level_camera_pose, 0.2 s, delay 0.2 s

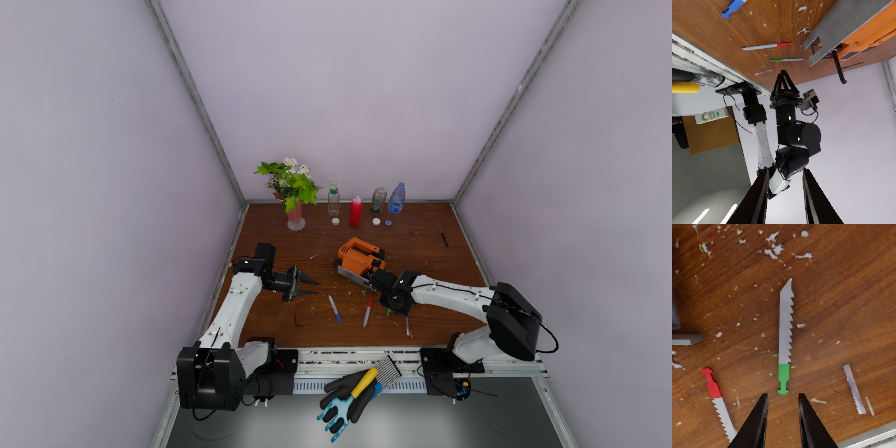R 217 843 291, 8 99 15, 87 0 -49, 24. L -65 685 291, 89 45 2, 9 -24 97, 26. Camera 895, 1 78 63, 100 -1 0
R554711323508599515587500451024 L484671323589545502509476597026

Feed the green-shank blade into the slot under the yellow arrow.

R553715324507598516586502449024 L484671323589545502509476597027
